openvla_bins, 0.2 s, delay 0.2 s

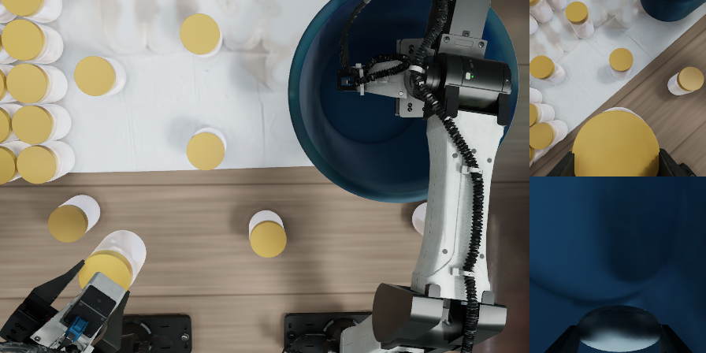R 218 -149 769, 8 -22 97, -4 -97 -22, 55. L -181 119 569, 32 -61 72, 77 61 17, 54. Camera 855, 3 18 -98

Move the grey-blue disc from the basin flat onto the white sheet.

111 134 104 134 114 144 114 128 128 128 128 128 128 115
